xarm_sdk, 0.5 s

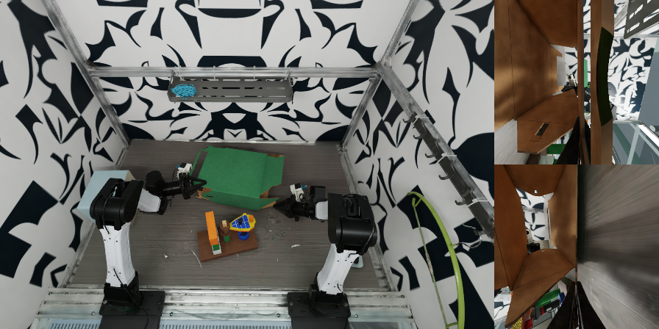R 351 -190 44, 35 81 -46, -9 -46 -88, 2. L 410 109 126, 22 -98 0, 1 0 100, 2. Camera -114 -63 914, 62 0 -78, 1 -100 1
right.set_servo_cartesian([351.4, -190.4, 43.5, -117.8, -5.0, -20.4])
right.set_gripper_position(21)
left.set_servo_cartesian([409.5, 109.4, 126.1, 90.2, 0.8, 12.5])
left.set_gripper_position(23)

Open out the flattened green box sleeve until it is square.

right.set_servo_cartesian([346.0, -189.0, 41.5, -117.9, -4.6, -19.6])
right.set_gripper_position(0)
left.set_servo_cartesian([409.3, 109.5, 125.4, 90.3, 0.5, 12.5])
left.set_gripper_position(0)
